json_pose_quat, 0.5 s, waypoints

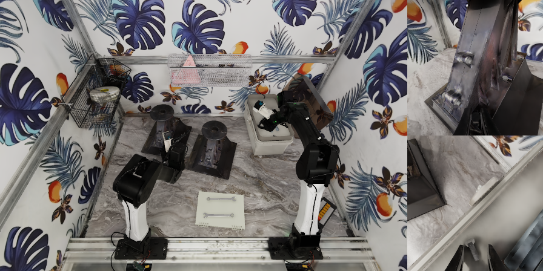R 534 -237 159, 43 35 -83, 74 -66 10, 28. L 454 250 100, 86 44 -24, 44 -90 -6, 10. Camera -131 64 893, 63 0 -78, 0 -100 1
{"right": {"position": [0.534, -0.237, 0.159], "rotation": [0.070, -0.869, -0.403, -0.279], "gripper": 0.028}, "left": {"position": [0.454, 0.250, 0.100], "rotation": [0.162, -0.772, -0.161, -0.593], "gripper": 0.010}}

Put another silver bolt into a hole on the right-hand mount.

{"right": {"position": [0.533, -0.237, 0.159], "rotation": [0.070, -0.868, -0.404, -0.281]}, "left": {"position": [0.454, 0.250, 0.093], "rotation": [0.162, -0.770, -0.162, -0.596], "gripper": 0.000}}
